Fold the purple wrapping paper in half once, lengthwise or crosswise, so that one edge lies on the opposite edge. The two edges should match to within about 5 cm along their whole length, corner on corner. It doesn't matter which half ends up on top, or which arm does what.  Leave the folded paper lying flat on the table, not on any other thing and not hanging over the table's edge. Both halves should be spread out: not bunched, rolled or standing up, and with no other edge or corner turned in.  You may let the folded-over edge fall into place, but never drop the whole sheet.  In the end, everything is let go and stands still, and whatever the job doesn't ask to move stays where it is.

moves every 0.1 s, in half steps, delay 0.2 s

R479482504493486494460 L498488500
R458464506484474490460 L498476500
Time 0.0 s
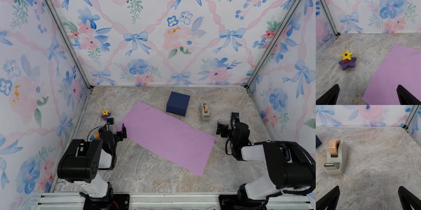C551 R596703384507543590600497493092 L438700378491527596600504508092

R434448511479462485460 L496466499
R418446514477456483477 L494460501
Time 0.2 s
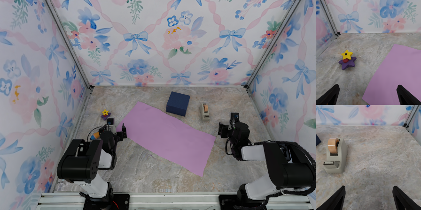C551 R596704384508544589600496494074 L438701378491528596600504508092

R407478503469452481486 L489466502
R407506493461454480500 L487466505
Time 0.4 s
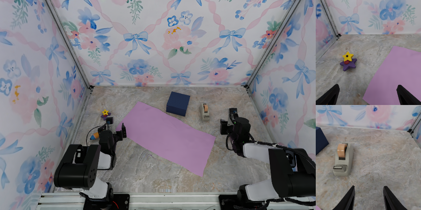C551 R592696387501546589600492503039 L438697377491527596600504508092

R406518489461454480500 L487466505
R404520492463454480500 L487466505
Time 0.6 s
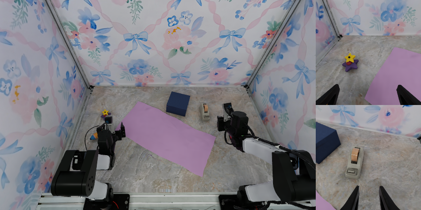C551 R586693389495549587599490512031 L437696376490527596600504509092

R406532493464454478500 L487468505
R407538493464454478500 L487468505
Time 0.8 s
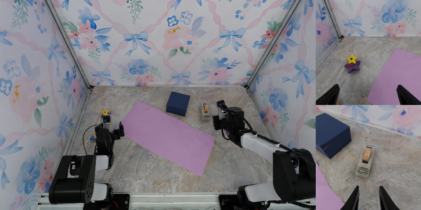C551 R577692389486558580595486527031 L436693376490527596599503510092

R437530491475466485500 L493474507
R438532493475466485500 L494472507
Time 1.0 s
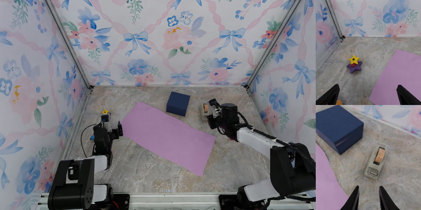C551 R571693390481563575592485536031 L434692376489528595599503510092

R434534495475462485500 L493472507
R420540504473456484500 L489466506
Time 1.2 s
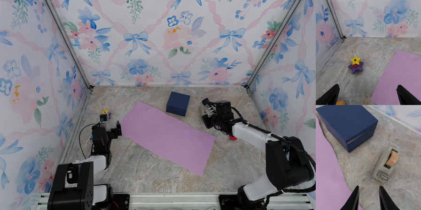C551 R564696390477571567586483548031 L433691376490529595599503510092

R418544501473454484500 L488462508506504501500
R444536493478466487500 L494468509506504501500
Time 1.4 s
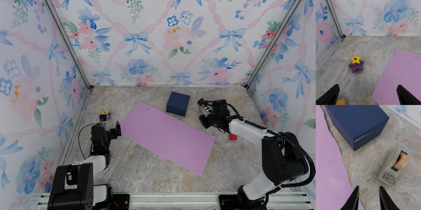C551 R559699391474575560581483556031 L432691375490530595599503510092

R455538491478468487500 L496470509505504503500
R461538490480468490500 L498472508505504503500
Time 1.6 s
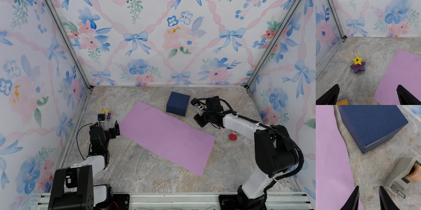C551 R553702392471580553575484564031 L431690375490530595599503510092

R460538498480468490500 L496468507505504503500
R467530491483474492500 L496466509508502502500
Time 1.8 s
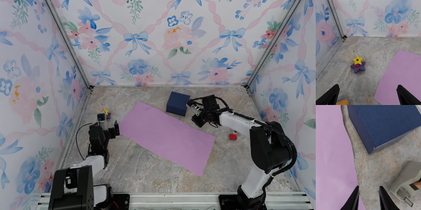C551 R550704392471583548570485570031 L431690375490530595600503509092

R474526488485476493500 L498468510508502502500
R478524489487478495500 L500470510508502502500
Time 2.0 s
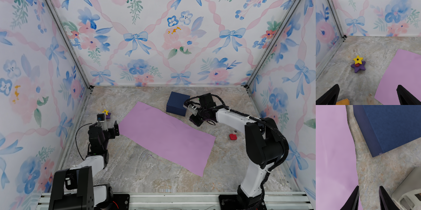C551 R548707393470585542565486575031 L431690375490530595600503509092

R479524494487480495500 L498472510506502501500
R479524492487482495500 L498470510508502502500
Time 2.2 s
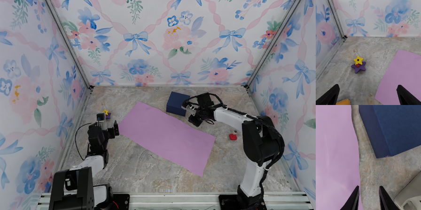C551 R547709393470587539561487578031 L430689375490530595600503509092

R482522490487482495500 L498470510508502502500
R480520490488482498500 L498468512508502502500
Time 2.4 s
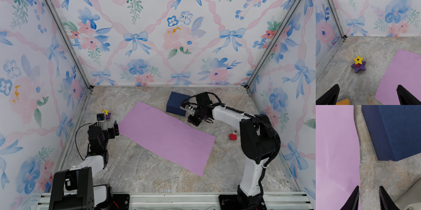C551 R546710394469588536558488580031 L430690375490531595600503509092

R481520492488484498500 L498468512508502502500
R484518490490486498500 L498468512508502502500
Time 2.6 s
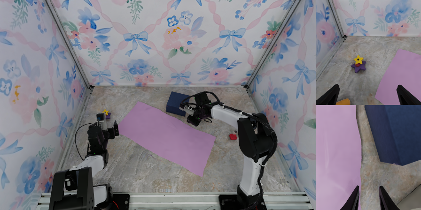C551 R545712394470589533556488582031 L430690375490531595600503509092

R486514489490488498500 L500468510508502502500
R488508487492490500500 L500470510508502502500
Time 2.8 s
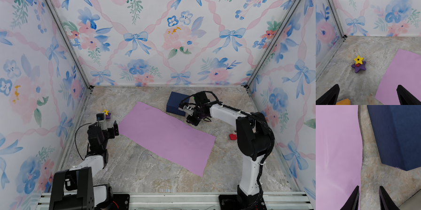C551 R545713394469590532554489583031 L430690375490531595600503509092

R488506489494492501500 L500472508508502502500
R488506489494494501500 L501480506505502503500
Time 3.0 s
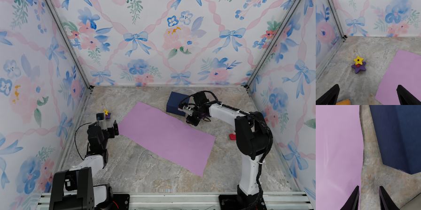C551 R544714394470591530552489585031 L430689375491530595600503509092

R488506489494494501500 L499482506505502503500
R490506490494494501500 L499482506505502503500
